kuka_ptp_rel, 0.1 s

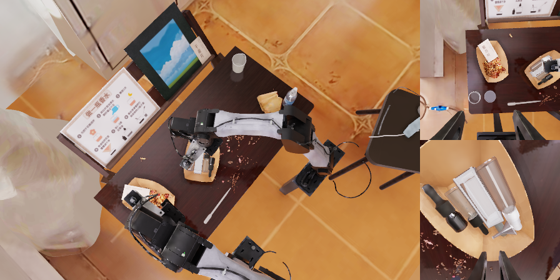R joints 34 121 103 -69 3 -62, 350 -2 74, 5 -1 -100, 99 10 5, 17. L joints 12 76 99 -86 7 12, 269 270 302, 46 -1 -89, -1 -100 0, 59. Camera 128 215 1230, 18 -20 -96, -75 -67 0

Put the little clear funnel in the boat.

R: PTP_REL {A1 -0.07, A2 0.31, A3 0.04, A4 0.02, A5 0.10, A6 4.10}
R: GRIP(17.2)
L: GRIP(59.9)
